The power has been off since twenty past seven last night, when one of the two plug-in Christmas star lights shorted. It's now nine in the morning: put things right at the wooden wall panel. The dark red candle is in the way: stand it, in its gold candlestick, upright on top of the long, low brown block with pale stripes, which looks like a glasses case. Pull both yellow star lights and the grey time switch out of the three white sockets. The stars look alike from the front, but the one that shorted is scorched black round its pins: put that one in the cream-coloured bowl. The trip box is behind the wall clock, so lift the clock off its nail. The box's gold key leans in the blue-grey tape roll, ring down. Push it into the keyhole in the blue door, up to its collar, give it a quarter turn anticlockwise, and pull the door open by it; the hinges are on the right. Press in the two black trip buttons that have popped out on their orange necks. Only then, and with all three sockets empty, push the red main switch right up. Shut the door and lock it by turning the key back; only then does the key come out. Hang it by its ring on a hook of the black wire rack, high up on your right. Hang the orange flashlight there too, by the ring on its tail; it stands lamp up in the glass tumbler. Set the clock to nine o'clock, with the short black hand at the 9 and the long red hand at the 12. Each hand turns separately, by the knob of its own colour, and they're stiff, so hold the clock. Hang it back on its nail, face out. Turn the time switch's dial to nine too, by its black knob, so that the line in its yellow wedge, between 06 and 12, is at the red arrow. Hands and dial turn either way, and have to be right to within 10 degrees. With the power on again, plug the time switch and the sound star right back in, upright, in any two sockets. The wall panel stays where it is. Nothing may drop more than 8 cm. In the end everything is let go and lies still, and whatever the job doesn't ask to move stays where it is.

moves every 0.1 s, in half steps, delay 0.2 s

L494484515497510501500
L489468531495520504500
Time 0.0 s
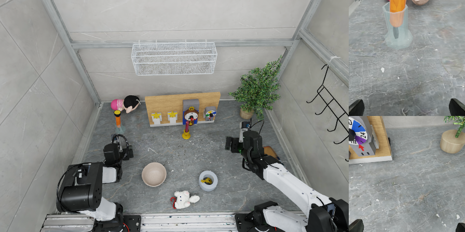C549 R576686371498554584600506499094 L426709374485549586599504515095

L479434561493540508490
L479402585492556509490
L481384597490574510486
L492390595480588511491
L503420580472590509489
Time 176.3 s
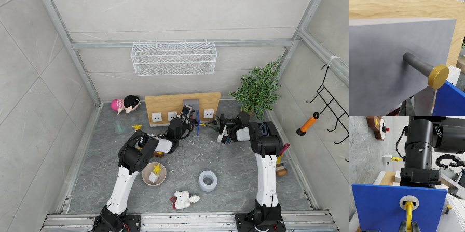C549 R539689395400500497500400496004 L524685413550501586586501450000

L503504523
L500512523
L497518526
L495520529
L493520528
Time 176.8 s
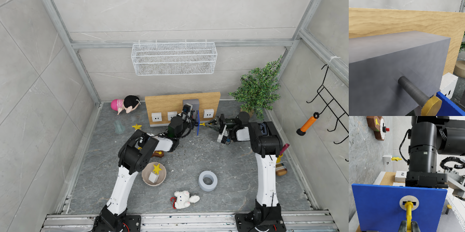C549 R539689395400500497500400496004 L526682414552500585585501448000

L492518526
L491516525500494500500
L491516525500494500500
L491516525500494500500
L488514521500494500500
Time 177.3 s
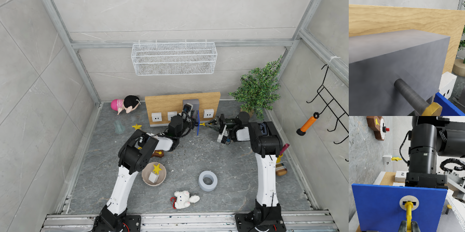C549 R539689395400500497500400496004 L527682415553501585584501447000

L487510515500494500500
L489508512
L490508510
L491506508
L490506506
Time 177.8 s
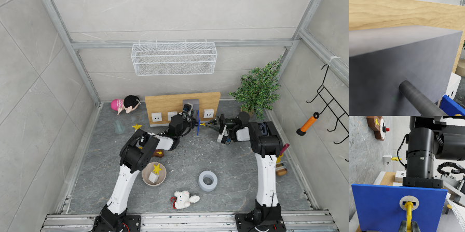C549 R539689395400500497500400496004 L527684416553500585585501447000

L490506506
L482506492
L474506476
L469516466495492501500
L472518456492492502500
L491512451491494504500
L501508450489492503500
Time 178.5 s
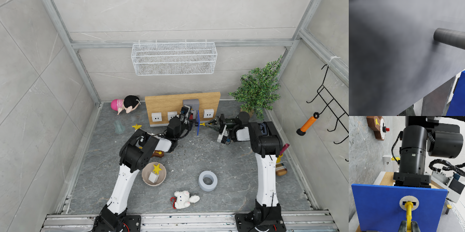C549 R539689395400500497500400496004 L520691415547506588588502452000

L505522452485490503500
L509542448478488506500
L513550450476490505500
L512552454476490505500
L516534472487494502500
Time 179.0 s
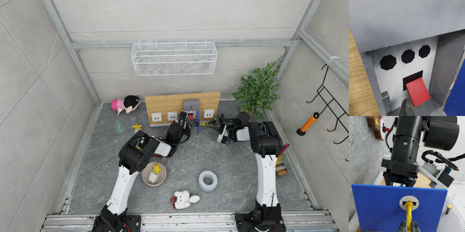C549 R539689395400500497500400496004 L518698411538515591592503461000

L519524488497498498500
L520518489
L524516486498506496500
L524508482497506498500
L524500482498508496500
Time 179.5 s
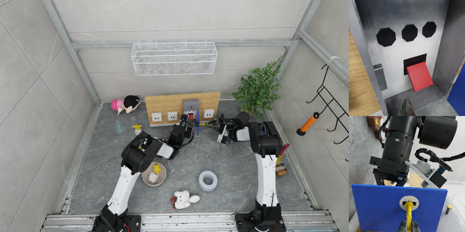C549 R539689395400500497500400496004 L517702411532518593594503467000

L524500482498508496500
L525502480498508496500
L524502482498508496500
L519502483498506496500
L510502490
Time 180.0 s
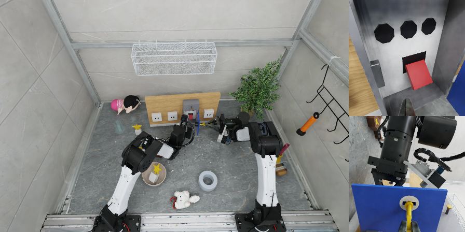C549 R539689395400500497500400496004 L519702410533518593594502466000

L501502494
L498502496
hold
hold
hold
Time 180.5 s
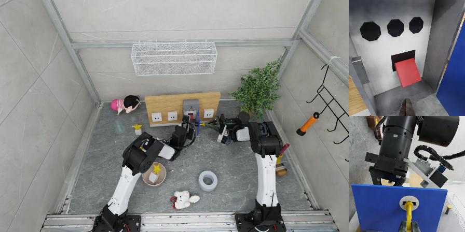C549 R539689395400500497500400496004 L520702409534518592594501465000

L499496502
L499494502
L499494502
L499494502
L499494502
L499494502
L499494502
L499494502
L499494502
L500494500
L500494500
L502496508504500500500
L505496515507500500500
L506496513507500500500
L511500518508502498500
L510510519507502500500
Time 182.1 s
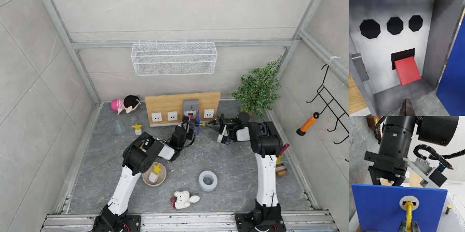C549 R539689395400500497500400496004 L520701409535516592594500465000

L511518518506502501500
L508526518505500503500
L507528520505500503500
L506526522506500501500
L503524518
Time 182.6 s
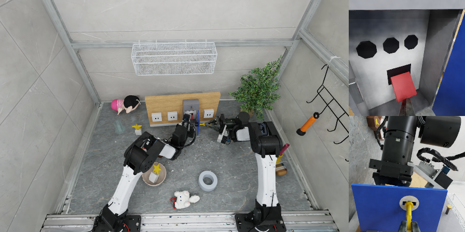C549 R539689395400500497500400496004 L522699411536511593593499464000

L500522516
L496522516501496505500
L493522517501496505500
L493522517501496505500
L491520516500494504500
